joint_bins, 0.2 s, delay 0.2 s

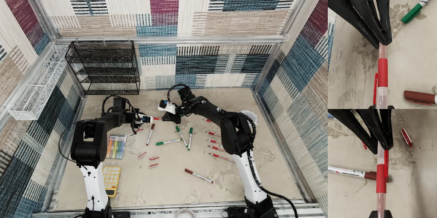R joints 27 137 114 -34 -41 -47, 466 45 80, 7 77 -63, 100 -9 0, 8. L joints -5 119 76 -8 49 91, 470 135 82, 33 -79 -52, -77 9 -63, 12. Camera -113 56 880, 63 -1 -78, -3 -100 -1

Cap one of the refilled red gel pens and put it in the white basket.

128 128 128 128 128 128 86 128 128 127 129 128 128 0
